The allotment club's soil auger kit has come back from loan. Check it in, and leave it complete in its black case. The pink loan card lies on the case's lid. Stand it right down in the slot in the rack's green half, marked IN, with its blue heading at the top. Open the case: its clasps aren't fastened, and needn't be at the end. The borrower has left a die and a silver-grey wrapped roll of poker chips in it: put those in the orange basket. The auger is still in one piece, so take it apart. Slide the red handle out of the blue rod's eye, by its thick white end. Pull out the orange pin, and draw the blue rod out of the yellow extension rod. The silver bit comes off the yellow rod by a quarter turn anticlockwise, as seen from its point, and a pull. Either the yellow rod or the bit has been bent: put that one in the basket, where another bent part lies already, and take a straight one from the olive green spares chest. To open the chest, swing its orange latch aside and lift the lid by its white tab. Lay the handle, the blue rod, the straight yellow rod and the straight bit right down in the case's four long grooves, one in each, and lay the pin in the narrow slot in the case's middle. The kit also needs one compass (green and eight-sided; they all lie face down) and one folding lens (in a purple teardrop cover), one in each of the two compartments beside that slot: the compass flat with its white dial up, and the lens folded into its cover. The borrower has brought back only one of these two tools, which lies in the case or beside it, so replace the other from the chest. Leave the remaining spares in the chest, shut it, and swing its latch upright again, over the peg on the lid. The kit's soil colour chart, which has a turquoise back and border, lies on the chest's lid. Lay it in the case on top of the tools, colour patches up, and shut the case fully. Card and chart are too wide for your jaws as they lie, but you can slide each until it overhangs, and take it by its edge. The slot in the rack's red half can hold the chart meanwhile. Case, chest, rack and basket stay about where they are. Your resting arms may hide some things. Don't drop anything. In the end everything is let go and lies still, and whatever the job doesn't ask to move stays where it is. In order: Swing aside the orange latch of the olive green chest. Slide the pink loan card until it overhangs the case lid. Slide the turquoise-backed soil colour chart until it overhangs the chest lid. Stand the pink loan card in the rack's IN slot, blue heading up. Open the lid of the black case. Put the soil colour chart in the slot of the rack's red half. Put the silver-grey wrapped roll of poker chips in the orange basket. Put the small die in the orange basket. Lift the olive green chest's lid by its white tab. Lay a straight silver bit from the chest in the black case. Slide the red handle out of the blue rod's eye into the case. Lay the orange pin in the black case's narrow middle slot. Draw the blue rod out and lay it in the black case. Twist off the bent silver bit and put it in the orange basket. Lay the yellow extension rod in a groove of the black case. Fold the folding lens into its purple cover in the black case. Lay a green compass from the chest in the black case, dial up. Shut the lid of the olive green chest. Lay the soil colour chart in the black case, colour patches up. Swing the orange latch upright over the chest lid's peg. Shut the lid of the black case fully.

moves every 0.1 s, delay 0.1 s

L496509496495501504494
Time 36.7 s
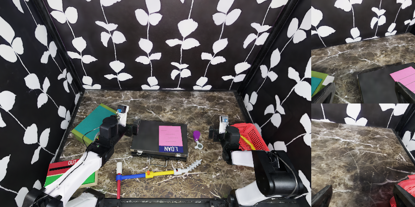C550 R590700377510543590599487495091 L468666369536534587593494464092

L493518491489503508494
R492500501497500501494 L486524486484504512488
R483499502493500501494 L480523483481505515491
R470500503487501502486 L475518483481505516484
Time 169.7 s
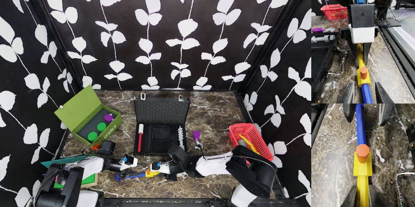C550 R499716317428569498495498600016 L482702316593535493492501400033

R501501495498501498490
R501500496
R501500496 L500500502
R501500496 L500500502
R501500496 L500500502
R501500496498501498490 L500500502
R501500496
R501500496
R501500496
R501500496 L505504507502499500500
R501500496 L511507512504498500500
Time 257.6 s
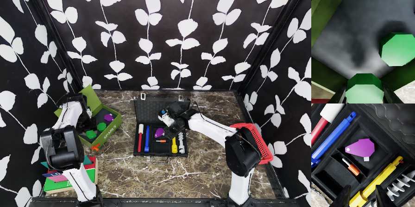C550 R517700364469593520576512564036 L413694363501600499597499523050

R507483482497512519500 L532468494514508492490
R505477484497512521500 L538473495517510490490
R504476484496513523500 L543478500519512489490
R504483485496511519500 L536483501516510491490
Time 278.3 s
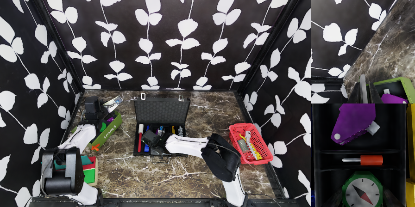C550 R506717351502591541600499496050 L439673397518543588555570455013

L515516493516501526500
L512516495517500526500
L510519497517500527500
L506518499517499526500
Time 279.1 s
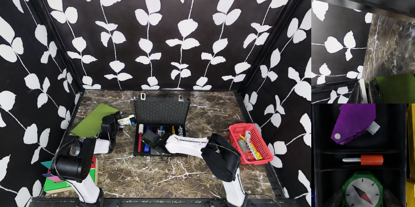C550 R506717351502591541600500496050 L447690394505527596513595472013

L501504498511499513500
L501504498508499510500
L501506497505499508500
L501506496503499506500
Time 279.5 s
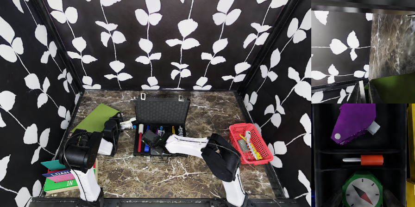C550 R506717351502591541600500496050 L447693395502519598501598481013

L501508495502500505500
L502508495501500504500
L502511494499500502500
L503512493497500500500
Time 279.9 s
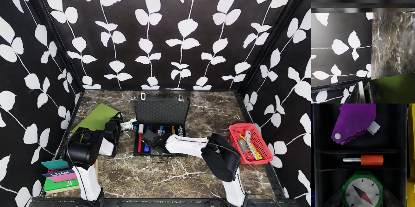C550 R506717351502591541600500496050 L447694395502517598498598483013

L503512493497500500500
L503512493497500500500
L503512493497500500500
L503511494497500500500
L503511494497500500500
L503511494497500500500
L502511494497500500500
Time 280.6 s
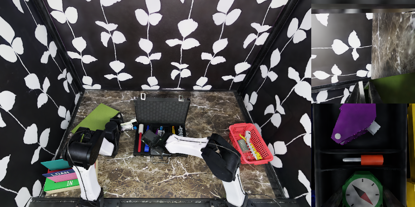C550 R506717351502591541600500496050 L447694394501517599498599483013

L501511495497500500500
L500507498
hold
hold
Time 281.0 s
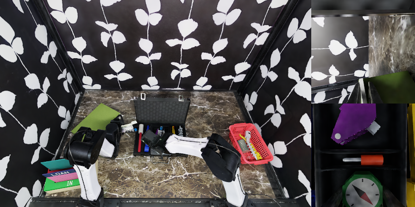C550 R506717351502591541600500496050 L447696393501519598497598481013

R500500500500500500514
R500500500500500500508
R500500500500500500507
hold
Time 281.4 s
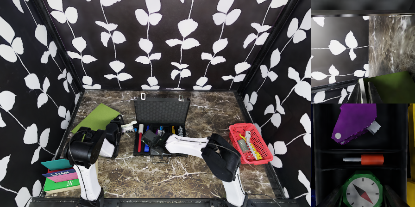C550 R506717351501591540600500496058 L447696393501519598498598481013

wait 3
R501494501
R501489501
R503481499500500499500
R504473498499500498500
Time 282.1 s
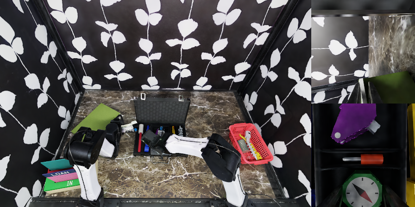C550 R506716351502592540600500497058 L447696393501519598498598481013

R504462501500498498500
R505455503501497498500
R507461502501497497500
R510462506502493495505 L500500499499500500511
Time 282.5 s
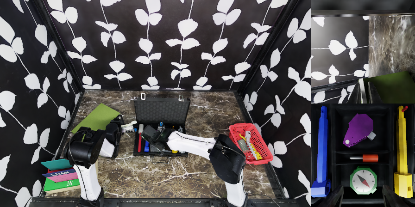C550 R506704351500591541600501498058 L447696393501519598498598481013

R514463511502489493505 L500499498499500500511
R516460516504486492500 L500498498500500499506
R515468515503489493500 L500495498
R515466516504487492500 L500494493
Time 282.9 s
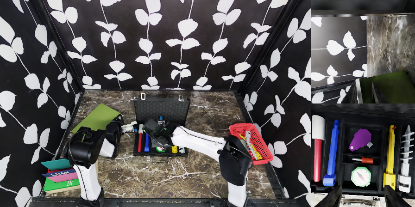C550 R508693355498590543600498508062 L447698393501521598498598479023

R516465517505485491500 L499494488501500498500
R517463519505484490500 L499493484
R520459523506482490500 L498491472500500498500
R520457525507480490500 L497490464499499499500
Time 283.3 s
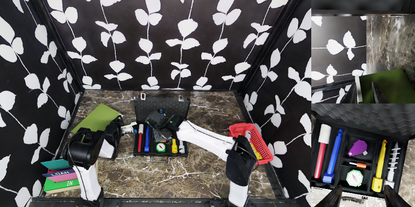C550 R510683359497589546597492522062 L447698390502522598499598478024

R518468519506483491500 L497490468
R518470520506480490505 L491482469494498499500
R518471521506477489505 L484472469489498499500
R517471524506477490508 L478467464484497499500
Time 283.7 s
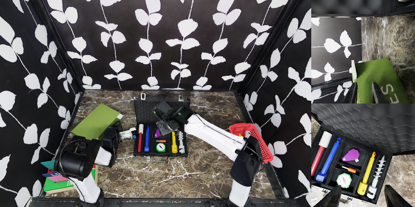C550 R516674366495586550591483538067 L446693380501528596499596472024

R516470523507478491505 L475477461478496499500
R510477516505483494500 L480503468475497500500
R509478517505482494500 L481511466471498500500
R511477520506481494500 L480509461470499500500
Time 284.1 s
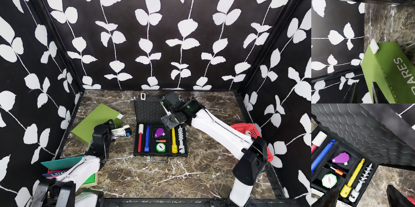C550 R520668371493584553582475551071 L440683372497539592501592461024

R510480518505485495500 L483501467477499499500
R511478521506482495500 L484491466479499498500
R509476523507479494500 L483493463477499498500
R507480519506482496500 L486494470482499499500
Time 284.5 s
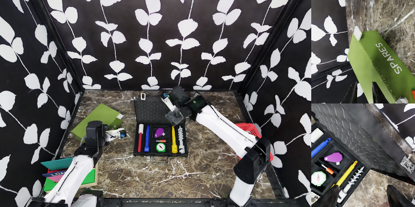C550 R524663377490583555570467563071 L432682362494563578504578437024

R508480520507481496506 L485490467482500499500
R507481521507479495506 L485491462479500499500
R504482518506483497500 L486491469484500499500
R505481522508482497500 L486489467483501499500
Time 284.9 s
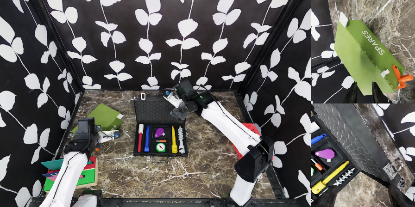C550 R529659382486582556557460572077 L426678354490575565508566425024

R506486523507480496500 L485494461479501498500
R504491519506484496500 L489494469483501498500
R506492523507482496500 L489493467482502498500
R505497526507479495500 L488496461479502498500
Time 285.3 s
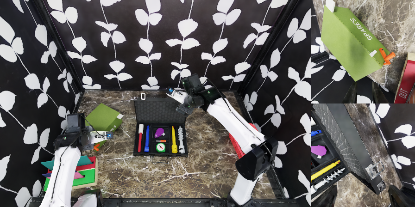C550 R532656386483580557546455577077 L421676347489585552511553416024

R508502531508475493500 L482494455475500498500
R509506534508475493500 L482493455476501498500
R502508527507479495500 L491497463481502498500
R498510523506480496500 L494499465483503498500
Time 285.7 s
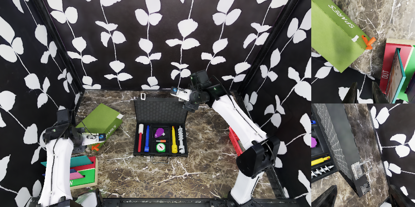C550 R537656392477578558528448581077 L414674338489594531515533407024

R496508520506481497500 L495499469485503498500
R498510520505483497500 L492497472486502499500
R499513519504486497500 L492497475488502500500
R498512516503488498500 L495497480491503500500
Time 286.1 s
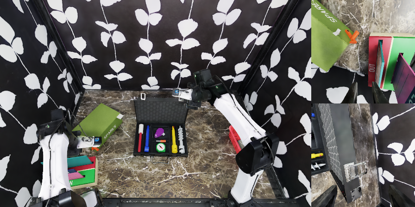C550 R538657396472577558513444582077 L411674331491598517516518403024

R498511515503490499500 L495497482493502500500
R499511514502492499500 L495497485494501500500
R501513514501493499500 L494496486495501500500
R502515514501494499500 L494496487495501500500
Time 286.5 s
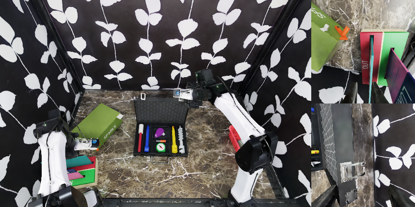C550 R538658398470576557505441581077 L409675327491599509516511402024

R501513513501495500500 L496496489496501500500
R500511511500497501500 L498496493
R501512509499499501500 L500496496500501500500
R501513508 L500496496
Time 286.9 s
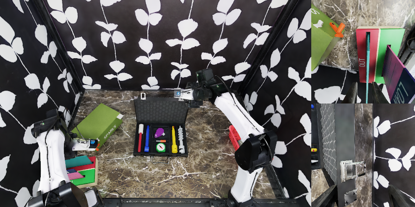C550 R539659399468576557502440580077 L408675325491599505516507402024

R501513508 L500496496
R501513508 L500496496
R501513508 L500496496
R501513508 L500496496
R501512507 L501496496
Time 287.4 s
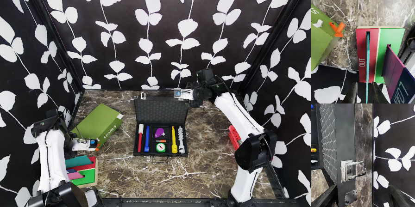C550 R539659400468576557502440580077 L408675325491599505516507402024

R500510504 L502496497
R499504501 L502497498
L501498499
R499498499
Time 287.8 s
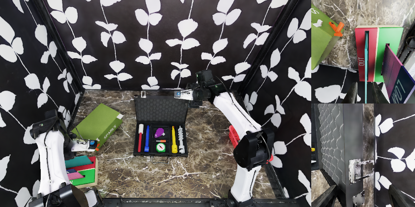C550 R539663402468576556502441581077 L408674324490599506515507401024

R499498499
R499498499
hold
hold
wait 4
